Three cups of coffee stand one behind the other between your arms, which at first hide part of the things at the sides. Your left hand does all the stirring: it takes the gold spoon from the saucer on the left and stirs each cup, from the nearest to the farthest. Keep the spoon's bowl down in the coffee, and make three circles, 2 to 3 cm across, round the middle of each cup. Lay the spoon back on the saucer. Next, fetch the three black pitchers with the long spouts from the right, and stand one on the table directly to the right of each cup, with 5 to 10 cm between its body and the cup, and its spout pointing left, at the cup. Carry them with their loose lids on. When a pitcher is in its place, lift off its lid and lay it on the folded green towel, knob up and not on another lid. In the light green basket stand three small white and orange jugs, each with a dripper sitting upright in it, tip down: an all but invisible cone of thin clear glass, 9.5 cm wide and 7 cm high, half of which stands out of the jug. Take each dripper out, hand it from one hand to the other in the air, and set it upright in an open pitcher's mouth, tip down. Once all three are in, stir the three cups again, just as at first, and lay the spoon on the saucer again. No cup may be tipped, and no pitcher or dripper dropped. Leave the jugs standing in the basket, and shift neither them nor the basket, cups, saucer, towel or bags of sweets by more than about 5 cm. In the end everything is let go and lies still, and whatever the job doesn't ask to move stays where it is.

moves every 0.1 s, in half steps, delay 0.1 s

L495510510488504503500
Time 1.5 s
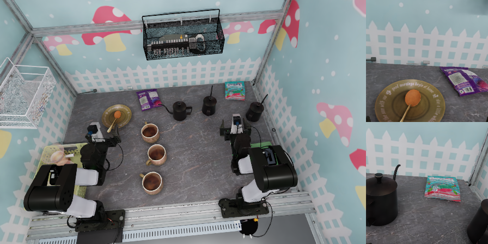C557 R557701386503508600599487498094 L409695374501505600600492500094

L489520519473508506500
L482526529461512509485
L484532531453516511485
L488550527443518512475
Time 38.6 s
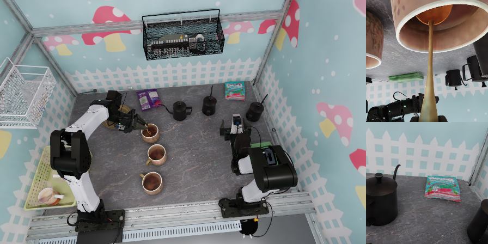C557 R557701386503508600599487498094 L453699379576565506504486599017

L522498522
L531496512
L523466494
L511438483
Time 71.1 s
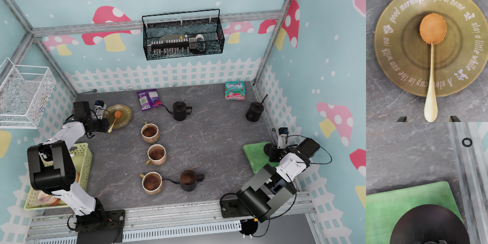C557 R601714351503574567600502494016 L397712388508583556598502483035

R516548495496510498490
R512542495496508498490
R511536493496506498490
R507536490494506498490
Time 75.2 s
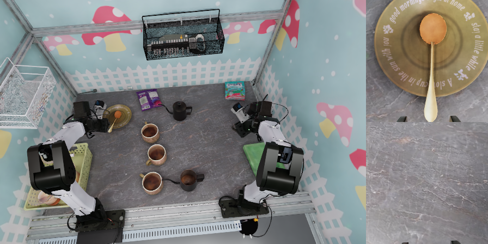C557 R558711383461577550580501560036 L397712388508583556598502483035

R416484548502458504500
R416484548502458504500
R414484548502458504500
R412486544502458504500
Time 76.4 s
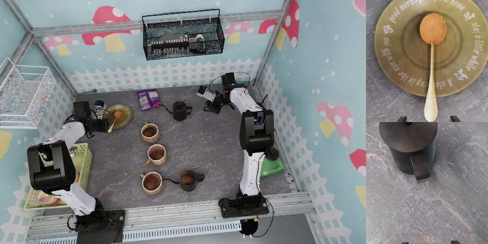C557 R523708410440576525536498593036 L397712388508583556598502483035

R454498499494476504500
R458498495494478504500
R456496503496478506500
R456500499494478506500
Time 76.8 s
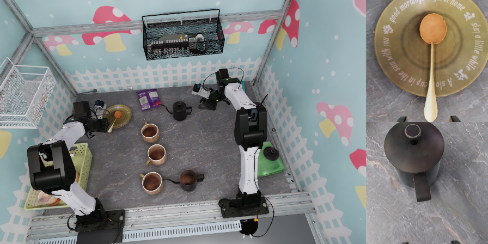C557 R519708413439577520529498596036 L397712388508583556598502483035

R464502493494482506500
R469502492494484506500
R471500490494484506500
R468498494496484506500
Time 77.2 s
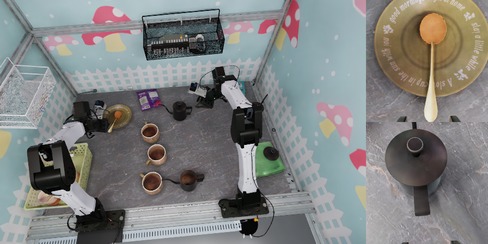C557 R516708415438577516522498597036 L397712388508583556598502483035

R466500493496484506500
R469502490494486506500
R475502488494488506500
R481502487494490506500
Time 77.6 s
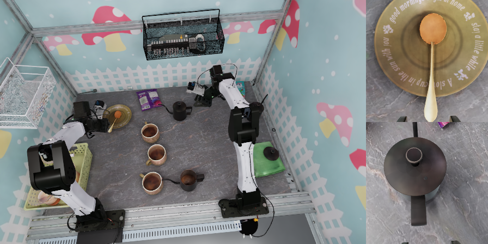C557 R513708416437577514519498598036 L397712388508583556598502483035

R483500487494492506500
R483498487496492506500
R483500489496492506500
R487500489496494504500
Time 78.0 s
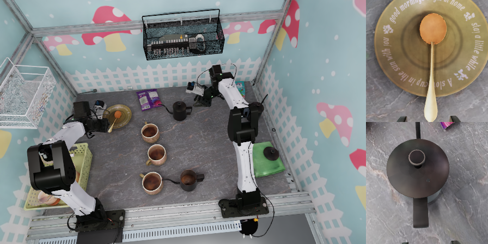C557 R512708415436576511517499599036 L397712388508583556598502483035

R490500493
R496500496
hold
hold
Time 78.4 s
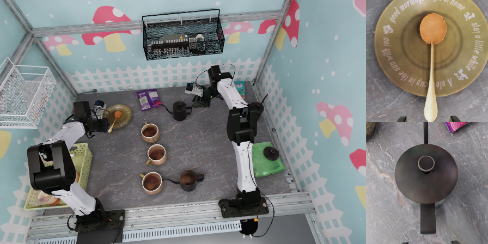C557 R511708414435576509515501599036 L397712388508583556598502483035

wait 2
R492512503
R482522503
R472542504500498500500
R466560503
R476572502
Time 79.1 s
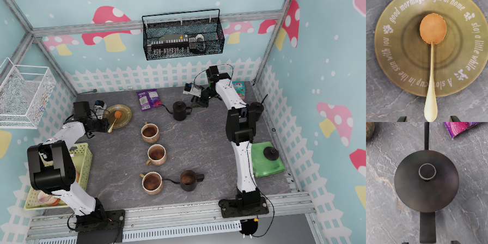C557 R508710415435575509513499599036 L397712388508583556598502483035

R488570503
R498552506
R501538510
R501526508502504500491
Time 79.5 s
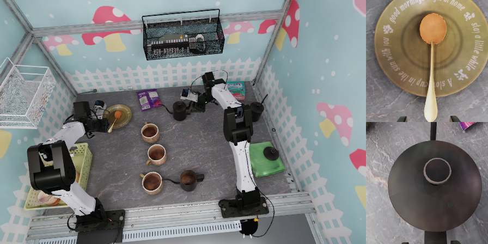C557 R505719414435575507512501599036 L397712388508583556598502483035

R502520506500502500491
R504518502498502498495
R504514500
R504510500
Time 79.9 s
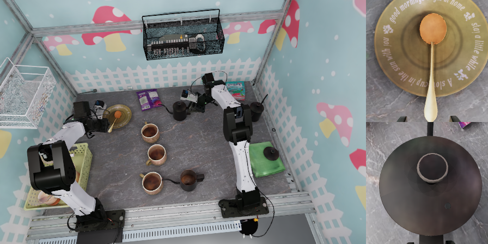C557 R505721415435575507512501599028 L397712388508583556598502483035

R504506500
R504504500500504500493
R504504500500502500493
R504504500
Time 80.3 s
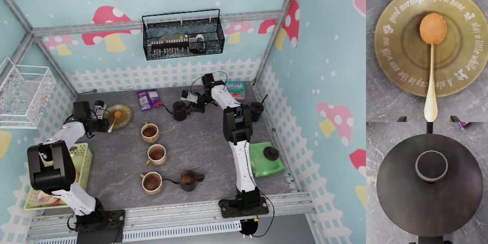C557 R505722415435575507512501599021 L397712388508583556598502483035

R502496502
R502496502
R502496502
R502496500500502498479
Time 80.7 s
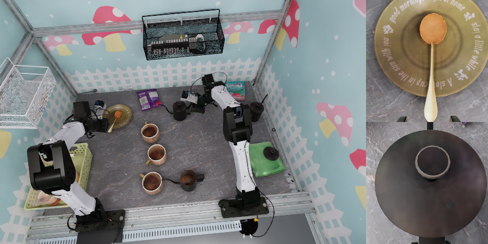C557 R505722415435575508513501599021 L397712388508583556598502483035

R502496500500502498479
R502496500500502498484
R502496500500500498484
R502496500502500498484
R502496500
R502496500
R502478500
R502460498
R502440498
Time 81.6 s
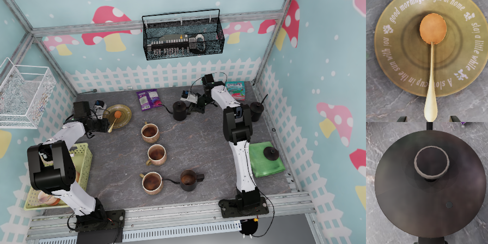C557 R505722415435576507513502599017 L397712388508583556598502483035

R502420498
R498414502
R490414503505498508490
R490434503505498510490
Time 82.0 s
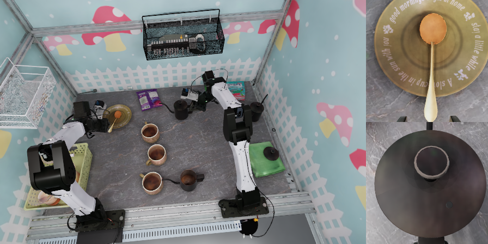C557 R507717414439579507514503599017 L397712388508583556598502483035

R490450501505498510490
R488460501505498510490
R488460503505498510490
R488460505507496511490
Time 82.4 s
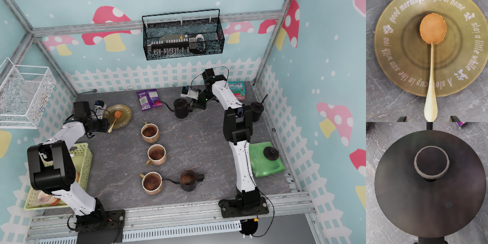C557 R507714414439579506515503599017 L397712388508583556598502483035

R488460505507496511490
R487460507509496511490
R487466507507498511490
R490474503505498508490
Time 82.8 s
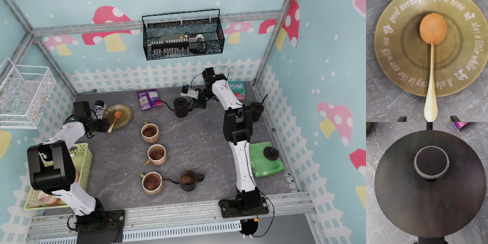C557 R507712414438578507515503599017 L397712388508583556598502483035

R492478503504498506490
R494482502504498504490
R498490502
hold
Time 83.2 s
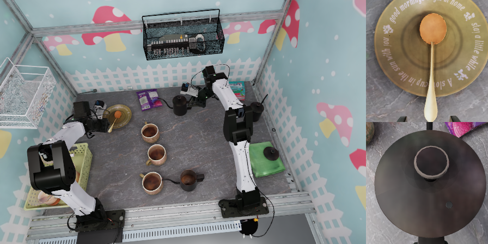C557 R506709415435576508514501599017 L397712388508583556598502483035

R502506498
R502508498
R502508498
R500508498
R502508498
R502508498
R502508498
R500508498
R500506498
R502504500
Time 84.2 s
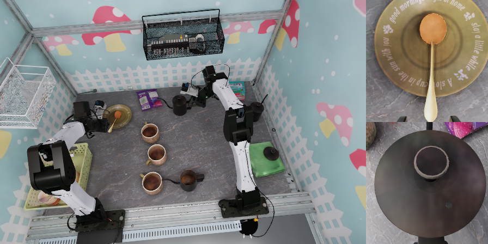C557 R505709414435576508513502599017 L397712388508583556598502483035

hold
hold
R503488488
R506476474500498500490
R514472449500496500490
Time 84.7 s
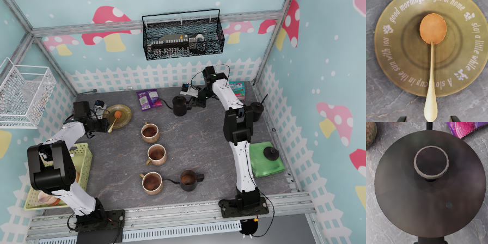C557 R506709413435576507513503599017 L397712388508583556598502483035

R517470431504492500490
R518474423504490500490
R516480425506490502490
R516488427508490503490
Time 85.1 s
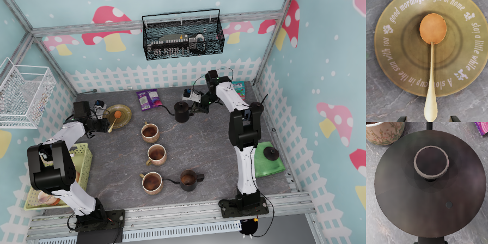C557 R509706399436577503509504599017 L397712388508583556598502483035

R516494423506490502490
R508494448506492504490
R508494448506492504490
R508498442506490504490
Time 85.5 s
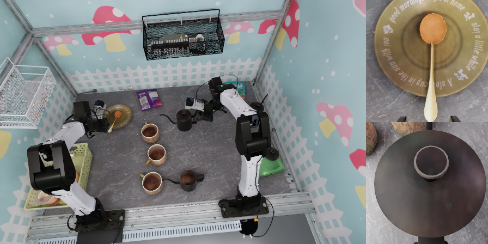C557 R512705389436577502506502600017 L397712388508583556598502483035

R514502423502490504490
R508498442500492504490
R508500444502492504490
R511506437500492504490
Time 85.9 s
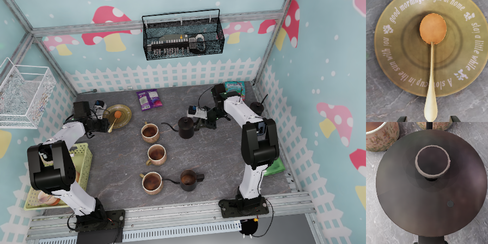C557 R514705378436577501502501600017 L397712388508583556598502483035

R516516417498490504490
R510508441498492504490
R508510446500492504490
R508514448500492504490
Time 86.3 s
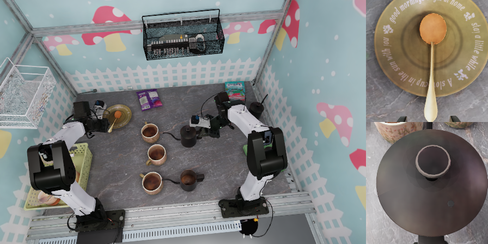C557 R517706367436577499497499600017 L397712388508583556598502483035

R511522437496494504490
R505514458496496504490
R502520476498496504490
R499526488
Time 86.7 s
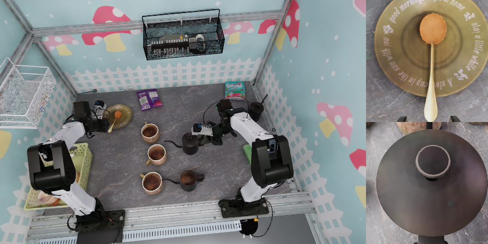C557 R519708359436577498495499600017 L397712388508583556598502483035

R499534484496498504490
R499530486496498504490
R499520490
R496516496
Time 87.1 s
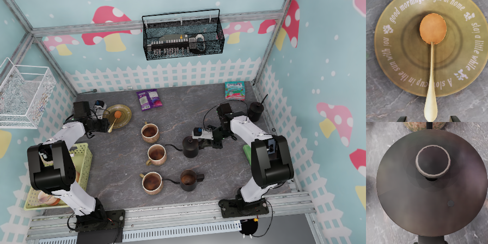C557 R519713357436577497494499600017 L397712388508583556598502483035

R496516496
R496520496496500504490
R496522494494500504490
R496520496494500504490
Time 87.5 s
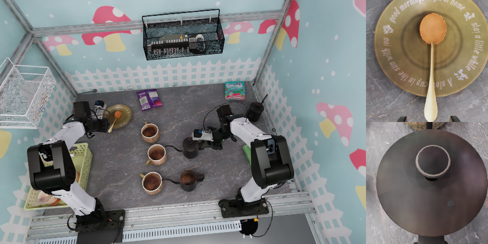C557 R519715357436577498493497600017 L397712388508583556598502483035

R496516496492500503490
R496514496492500503490
R496514494490500501490
R499514492490500501490
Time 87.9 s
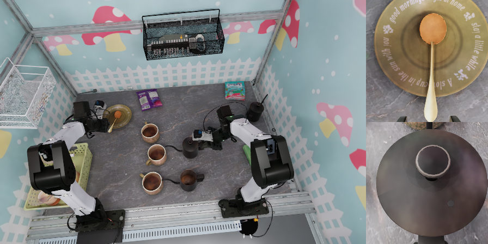C557 R519715357436576499493496600017 L397712388508583556598502483035

R499514492490500501490
R499514492490500501490
R499514492490500501490
R499510492492500501490
R500504494
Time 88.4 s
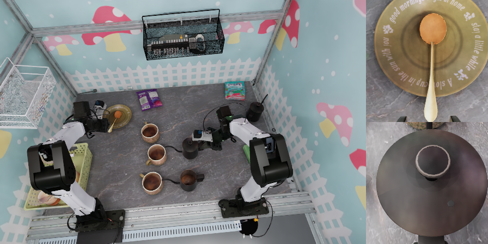C557 R519717357435576496493499600017 L397712388508583556598502483035

R500500496
R500500496
hold
hold
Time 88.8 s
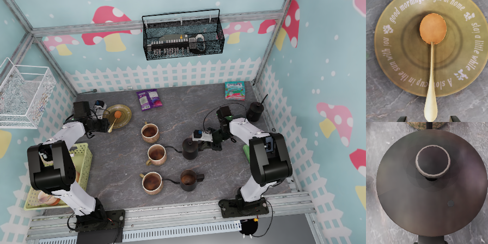C557 R519717356435576496493500600017 L397712388508583556598502483035

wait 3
R500512500
R500524500
R500532502
R500532506
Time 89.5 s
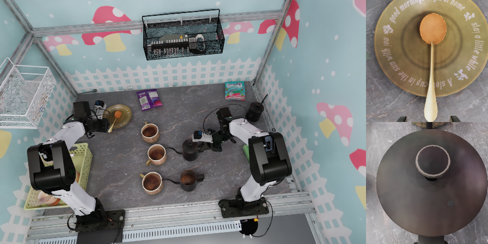C557 R519720355435576493493503600017 L397712388508583556598502483035

R499518510
R497508512508500501490
R499504510506500500490
R501504508
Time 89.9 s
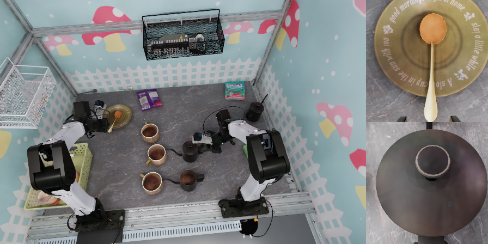C557 R519722355434575494493502600017 L397712388508583556598502483035

R502504506504500498520
R502504506504500498520
R502504504502500498517
R506506502
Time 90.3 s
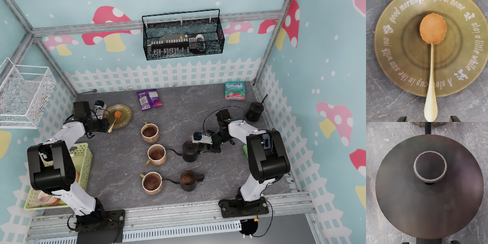C557 R518721356433574495493501600036 L397712388508583556598502483035

R506508500500500494500
R506508500500500494500
R506488498
R506470498
R498438496
R490406499
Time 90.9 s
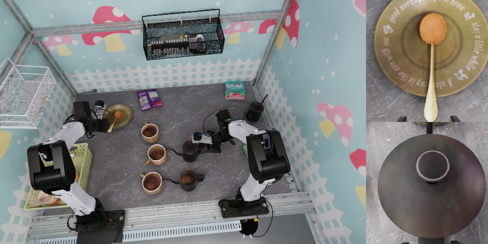C557 R518720355434575494493502600036 L397712388508583556598502483035

R472410498
R459436489
R457466483494502496500
R475482490494506496500
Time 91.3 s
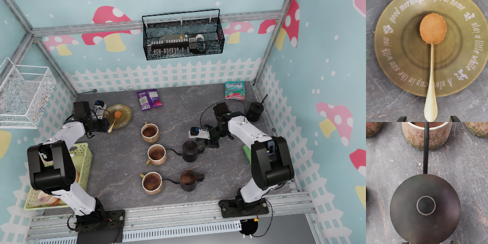C557 R513710356433574495491499600036 L397712388508583556598502483035

R480486500498508496500
R479492506502506496500
R475494506504504498500
R477496508504504498500
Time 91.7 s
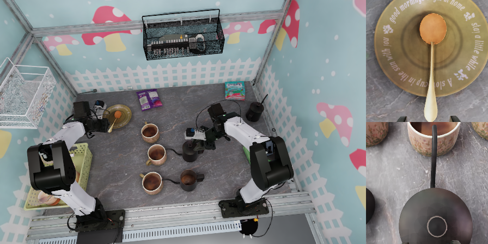C557 R509710353434575493492502600036 L397712388508583556598502483035

R483496511504504498500
R485502509504504496500
R485508507
R486512505
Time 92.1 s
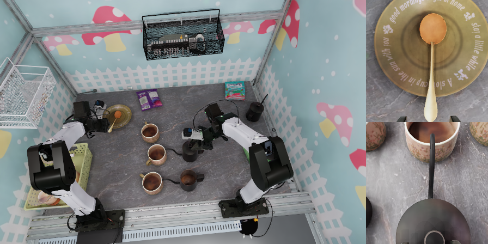C557 R507709354434575494492500600036 L397712388508583556598502483035

R492512505
R496510504
R498508504
R498506502
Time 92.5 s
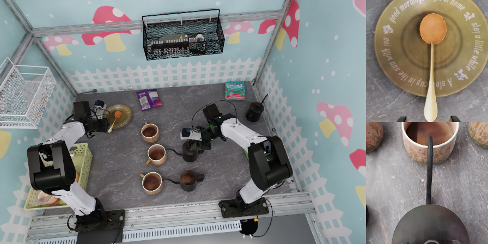C557 R506710354434575495493500600036 L397712388508583556598502483035

R498506500
R500506500
R500504500
hold
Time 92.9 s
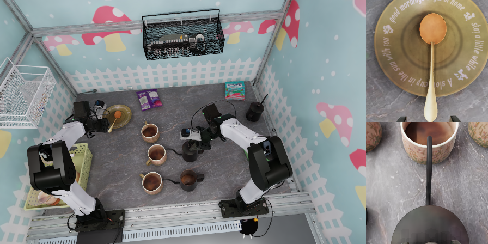C557 R505711354434575496493500600036 L397712388508583556598502483035

hold
hold
hold
hold
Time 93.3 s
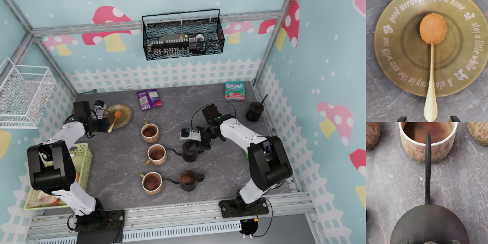C557 R506711355435576496494500600036 L397712388508583556598502483035

R500500500500500502485
R500500500498500502485
R500500500498500502491
hold
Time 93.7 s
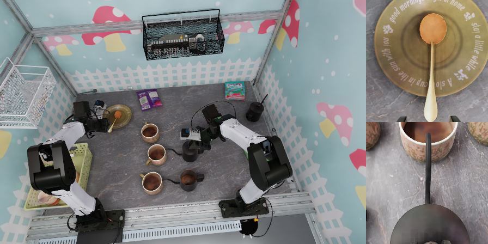C557 R506711354435576496494500600021 L397712388508583556598502483035

R498496500
R500496500
R498496500500500502480
R500496500500500502480
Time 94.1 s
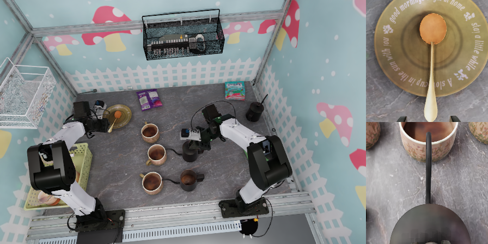C557 R506711354435576496494500600016 L397712388508583556598502483035

R498496500500500502486
R498496500500500502486
R498496500500500502486
R498496500
hold
R500482500
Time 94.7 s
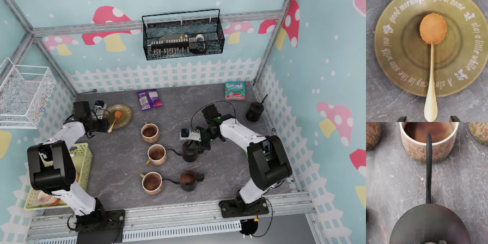C557 R505711354435576495494501600015 L397712388508583556598502483035

R500468500
R500454500
R498440504
R500440502
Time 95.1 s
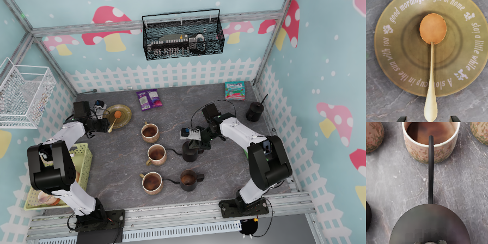C557 R506709354435576494494502600015 L397712388508583556598502483035

R500448500
R502464498
R502476498
R500480500
